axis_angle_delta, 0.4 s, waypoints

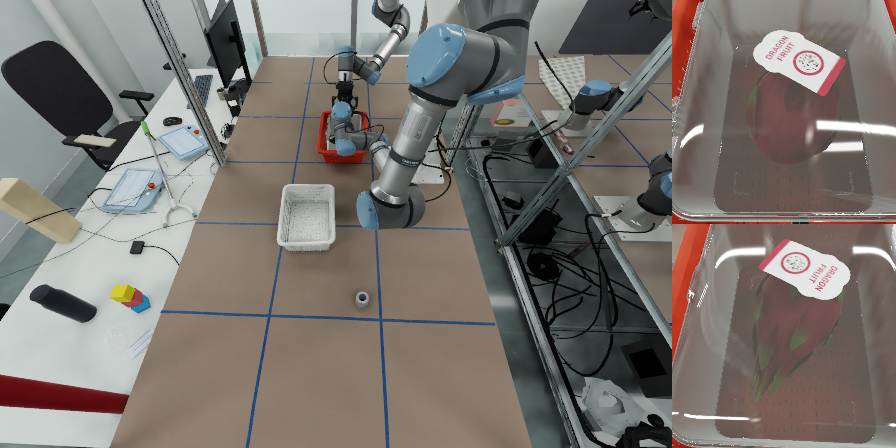R 352 -264 104, 2 45 -89, 100 -3 1, 70. L 356 -11 108, -1 -45 -89, -100 3 0, 1. Camera 337 1120 1022, 3 -58 -81, -100 -3 -2

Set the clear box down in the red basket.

right position: 0.0 0.4 -0.6; rotation: 0.70 -0.17 0.70 0.6; gripper: 7.0
left position: 0.0 -0.2 -0.8; rotation: -1.00 -0.04 -0.08 0.3; gripper: 0.0
